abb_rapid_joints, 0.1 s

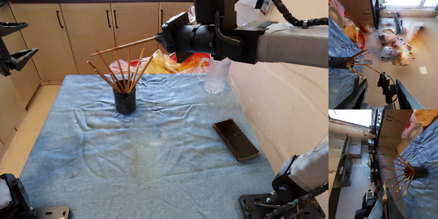R joints 42 79 64 -3 3 81, 342 -17 303, 74 59 -31, -13 -32 -94, 6. L joints 28 56 37 17 67 -90, 308 297 313, 78 -63 -1, 4 2 100, 58. Camera -195 26 544, 73 -9 -68, -8 -100 4
T_ROB_R: MoveAbsJ [41.6,78.6,64.1,-3.2,2.8,81.0], vmax, fine, tool0;
T_ROB_R: g_MoveTo 6.2;
T_ROB_L: MoveAbsJ [27.6,56.5,37.2,17.3,66.6,-90.4], vmax, fine, tool0;
T_ROB_L: g_MoveTo 57.8;

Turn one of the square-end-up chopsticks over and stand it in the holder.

T_ROB_R: MoveAbsJ [39.3,78.2,55.6,19.7,-9.0,86.7], vmax, fine, tool0;
T_ROB_R: g_MoveTo 0.0;
T_ROB_L: MoveAbsJ [25.7,58.3,38.3,19.3,67.8,-89.9], vmax, fine, tool0;
T_ROB_L: g_MoveTo 57.5;
